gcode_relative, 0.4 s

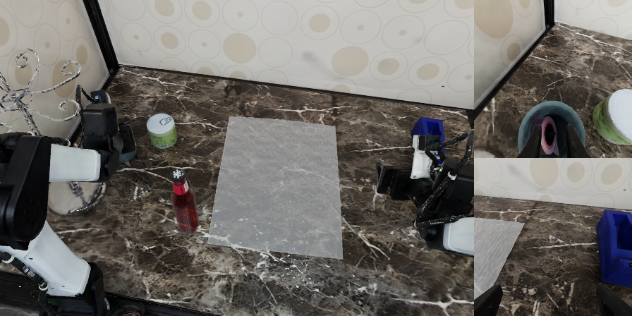R 420 -283 100, 89 21 -41, 21 -98 -3, 95. L 397 405 93, 76 36 -54, 42 -91 0, 27. Camera -117 0 754, 60 11 -80, 19 -98 1

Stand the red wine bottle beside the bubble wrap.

T1 G91 G1 X-32.8 Y48.1 Z4.4 A-0.1 B1.3 C5.2 S95.0
T2 G91 G1 X-17.7 Y-6.7 Z17.5 A5.8 B-12.6 C-0.2 S26.3
